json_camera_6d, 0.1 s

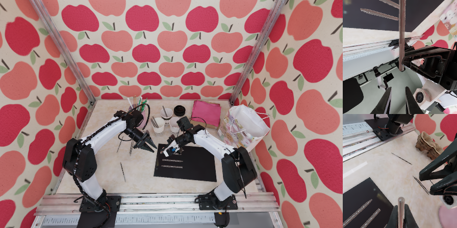R -44 200 780, -82 52 24, -53 -85 3, 7. L -91 180 748, 75 65 14, 66 -75 -3, 19. Camera 890, 1 -63 -78
{"right": {"position": [-0.044, 0.200, 0.780], "rotation": [-0.221, 0.101, -0.970, -0.528, -0.848, 0.032], "gripper": 0.007}, "left": {"position": [-0.091, 0.180, 0.748], "rotation": [-0.088, -0.115, 0.990, 0.659, -0.752, -0.029], "gripper": 0.019}}

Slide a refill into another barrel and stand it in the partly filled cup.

{"right": {"position": [-0.041, 0.165, 0.777], "rotation": [-0.356, 0.019, -0.934, -0.441, -0.885, 0.151], "gripper": 0.000}, "left": {"position": [-0.160, 0.202, 0.752], "rotation": [-0.343, -0.260, 0.902, 0.762, -0.639, 0.106], "gripper": 0.019}}
